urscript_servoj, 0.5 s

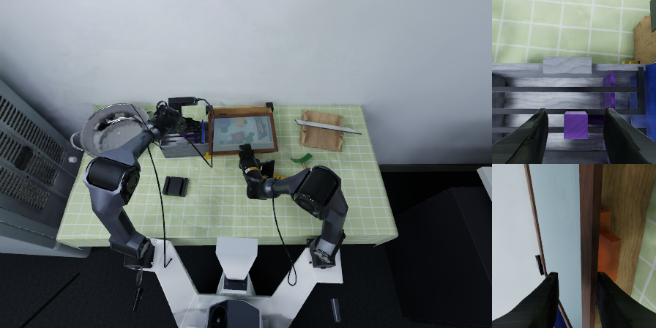R joints 54 107 -41 54 -45 70, 349 -37 97, 88 23 -42, -43 -1 -90, 26. L joints -18 103 -75 13 40 -31, 433 192 131, 46 3 -88, 7 -100 1, 40. Camera -142 -29 938, 46 -2 -89, 0 -100 2
servoj([0.9430, 1.8643, -0.7170, 0.9488, -0.7938, 1.2208]) # right
rq_move(190) # right
servoj([-0.3090, 1.7961, -1.3162, 0.2248, 0.7018, -0.5402]) # left
rq_move(153) # left

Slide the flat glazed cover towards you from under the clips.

servoj([0.9050, 1.8977, -0.7579, 0.9172, -0.7479, 1.2083]) # right
rq_move(191) # right
servoj([-0.3086, 1.8115, -1.2764, 0.2402, 0.6555, -0.5642]) # left
